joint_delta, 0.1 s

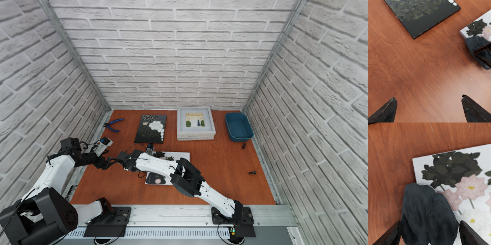R joints 68 145 128 -68 25 80, 255 145 35, 41 -7 -91, -22 -97 -2, 74. L joints 31 73 47 -47 36 62, 264 343 124, 50 -38 -78, -60 -80 1, 82. Camera -45 -57 802, 63 -1 -78, 0 -100 1

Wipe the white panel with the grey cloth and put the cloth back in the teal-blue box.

R500489534441484501494 L500500500500500500501
